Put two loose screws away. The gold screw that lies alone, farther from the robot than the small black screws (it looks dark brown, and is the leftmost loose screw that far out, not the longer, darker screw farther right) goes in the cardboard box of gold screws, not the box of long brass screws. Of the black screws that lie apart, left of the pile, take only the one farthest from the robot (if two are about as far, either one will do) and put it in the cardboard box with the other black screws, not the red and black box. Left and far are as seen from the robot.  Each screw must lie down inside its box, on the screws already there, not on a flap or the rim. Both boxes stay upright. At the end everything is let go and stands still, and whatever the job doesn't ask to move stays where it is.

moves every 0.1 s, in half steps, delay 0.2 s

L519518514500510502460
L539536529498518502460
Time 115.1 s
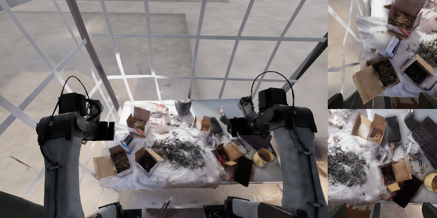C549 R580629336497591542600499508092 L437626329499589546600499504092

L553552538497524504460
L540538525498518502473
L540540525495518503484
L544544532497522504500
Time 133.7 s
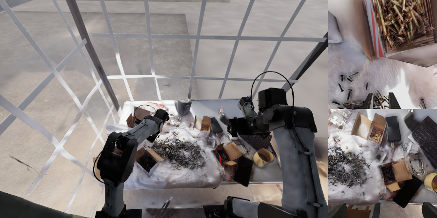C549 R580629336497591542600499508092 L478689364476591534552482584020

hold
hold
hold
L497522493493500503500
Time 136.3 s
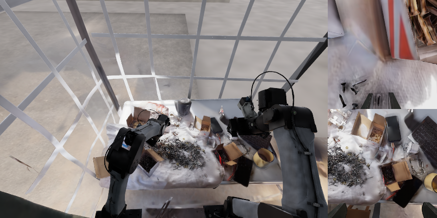C549 R580629336497591542600499508092 L476702360469593521552498585020

L499504494
L499506494
L499504494
L499504494
L499504494
L499504496
L499504496
L499504496
L499504494
L499504496498500500480
L499504496498500502480
L502504502500500500495
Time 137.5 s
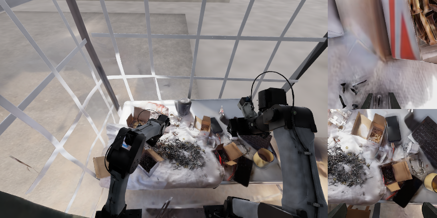C549 R580629336497591542600499508092 L476702359468593520552500585005

L503504505
L503504505
L503504505
L509472514509500494498
L513442525520500490498
L516416532528500485498
L518390541534500483498
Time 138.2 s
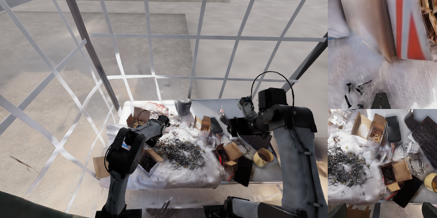C549 R580629336497591542600499508092 L476702358469593520552499585003

L516398542533500489498
L509422535526498493498
L504448527519498496498
L504456527517498497498
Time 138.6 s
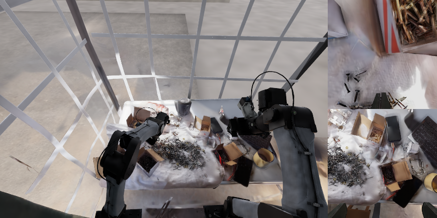C549 R580629336497591542600499508092 L478694360475593527552489585003

L505456526517500497498
L505456526517500497498
L503458523515500499498
L502464519512500500498
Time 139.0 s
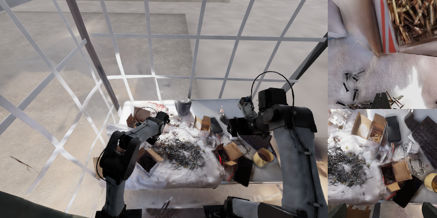C549 R580629336497591542600499508092 L478693361475592529552487584003

L501476516508500500498
L501486513
L502492509
L501494506
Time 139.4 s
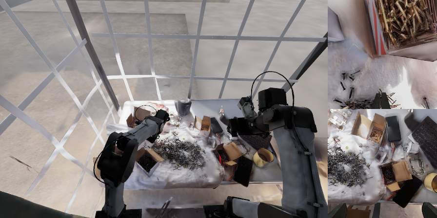C549 R580629336497591542600499508092 L478689363476591533552483584003

hold
hold
hold
hold
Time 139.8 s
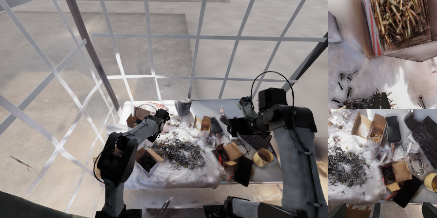C549 R580629336497591542600499508092 L478689363476591534552482584003

L504490472496502499498
L508478444492502498498
L513472419490504498498
L511488427488504498498
L505504419482504496498
L499514408474506497498
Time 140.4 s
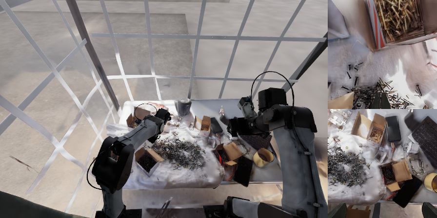C549 R580629336497591542600499508092 L480681357478591536554481582003

L500510392468508495498
L505508417477506493498
L499522418477508493498
L487540407471508494498
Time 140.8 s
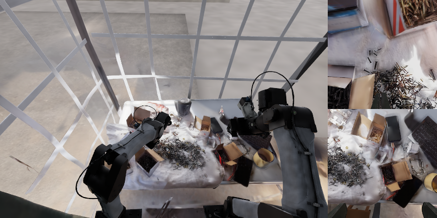C549 R580629336497591542600499508092 L480678346481594529557487581003

L482546398467510493498
L489540416473510494498
L491546435477510495498
L491556447478508497498
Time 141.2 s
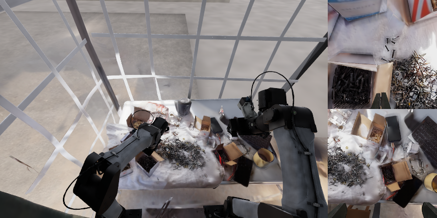C549 R580629336497591542600499508092 L478680336485596522559491580003

L490562449480506500498
L491554457482504498498
L490548461484504499498
L491542465486504499498
